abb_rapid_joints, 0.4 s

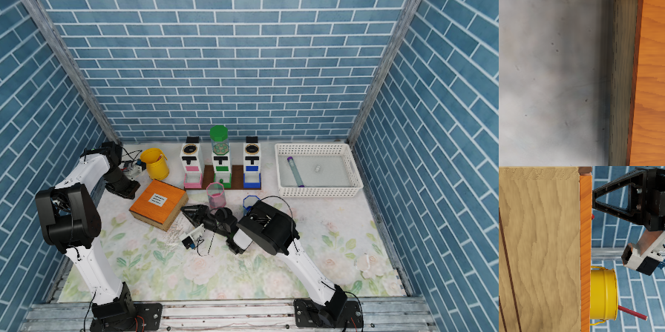R joints 51 139 63 76 -15 -91, 330 170 63, 41 91 0, -1 0 100, 37. L joints 12 115 93 -64 2 35, 387 381 76, 7 -2 -100, -40 -92 -1, 0. Camera -120 -62 867, 64 -1 -77, -1 -100 0
T_ROB_R: MoveAbsJ [50.6,138.9,63.0,76.3,-15.2,-91.4], vmax, fine, tool0;
T_ROB_R: g_MoveTo 36.7;
T_ROB_L: MoveAbsJ [11.7,115.0,92.9,-64.4,2.2,35.4], vmax, fine, tool0;
T_ROB_L: g_MoveTo 0.0;

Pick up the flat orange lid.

T_ROB_R: MoveAbsJ [51.5,141.1,68.9,71.9,-14.0,-91.2], vmax, fine, tool0;
T_ROB_R: g_MoveTo 36.0;
T_ROB_L: MoveAbsJ [10.8,114.9,92.8,-64.3,2.6,35.8], vmax, fine, tool0;
